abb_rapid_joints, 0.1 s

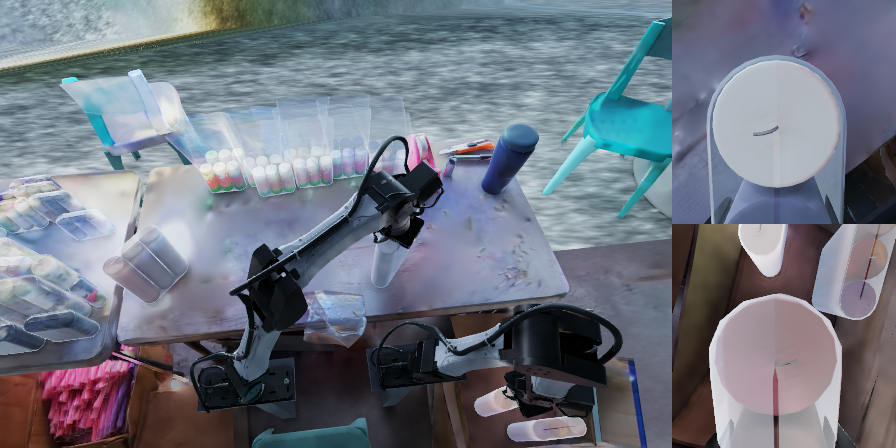R joints -110 111 32 1 -6 -29, -74 -466 -91, 3 -25 -97, -99 -17 1, 47. L joints -57 118 121 -75 -5 -16, 263 -178 200, 25 -21 -95, -64 -77 0, 48. Camera -148 -11 941, 52 -3 -85, -10 -99 -3
T_ROB_R: MoveAbsJ [-109.5,111.4,32.3,1.5,-5.8,-28.6], vmax, fine, tool0;
T_ROB_R: g_MoveTo 47.2;
T_ROB_L: MoveAbsJ [-57.3,118.4,120.6,-74.6,-5.1,-16.3], vmax, fine, tool0;
T_ROB_L: g_MoveTo 48.3;

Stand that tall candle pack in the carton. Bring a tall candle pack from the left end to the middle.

T_ROB_R: MoveAbsJ [-105.8,123.4,27.9,13.1,-4.0,-25.7], vmax, fine, tool0;
T_ROB_R: g_MoveTo 3.0;
T_ROB_L: MoveAbsJ [-57.2,118.0,118.9,-73.6,-4.8,-16.2], vmax, fine, tool0;
T_ROB_L: g_MoveTo 5.3;
